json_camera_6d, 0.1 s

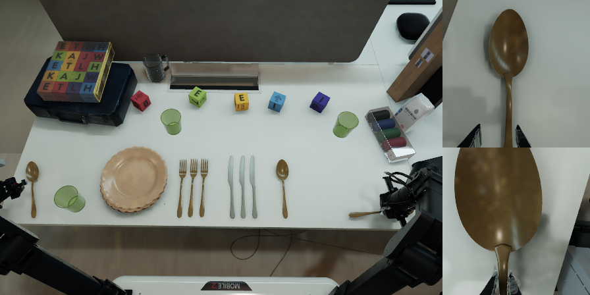R 515 202 942, 1 47 88, 7 88 -47, 6. L -649 131 945, 3 -2 100, 95 -32 -4, 24. Camera 958, -1 -47 -88
{"right": {"position": [0.515, 0.202, 0.942], "rotation": [0.997, -0.072, 0.023, 0.074, 0.879, -0.471], "gripper": 0.006}, "left": {"position": [-0.649, 0.131, 0.945], "rotation": [-0.318, -0.948, -0.012, 0.948, -0.318, -0.037], "gripper": 0.024}}

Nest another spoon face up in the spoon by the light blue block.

{"right": {"position": [0.478, 0.178, 0.922], "rotation": [0.961, -0.252, 0.113, 0.276, 0.846, -0.456], "gripper": 0.000}, "left": {"position": [-0.649, 0.131, 0.945], "rotation": [-0.318, -0.948, -0.011, 0.948, -0.318, -0.036], "gripper": 0.024}}
